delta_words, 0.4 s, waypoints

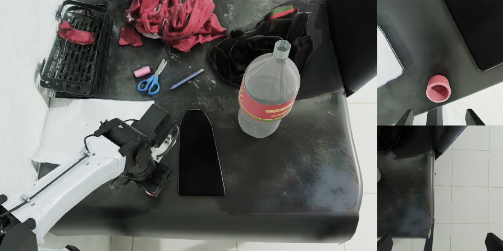R 382 571 282, 3 88 47, 100 -2 -1, 95. L -143 797 233, 1 100 2, 85 0 -52, 55. Camera 870, -6 91 42, 100 7 0

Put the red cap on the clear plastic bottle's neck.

L down 29 away 1 tipaway 1 cw 1 tipright 1 close 1
